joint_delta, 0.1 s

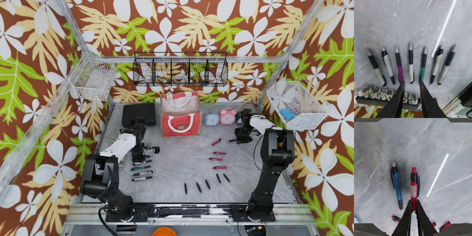R joints -4 119 88 -59 0 73, 387 -333 35, -1 0 -100, -98 -22 1, 10. L joints -8 92 59 -57 0 71, 262 268 64, -1 0 -100, -98 -18 1, 25. Camera -105 63 901, 62 0 -78, 0 -100 0

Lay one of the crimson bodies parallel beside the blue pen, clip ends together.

R498500502501501501491 L500500500500500500499
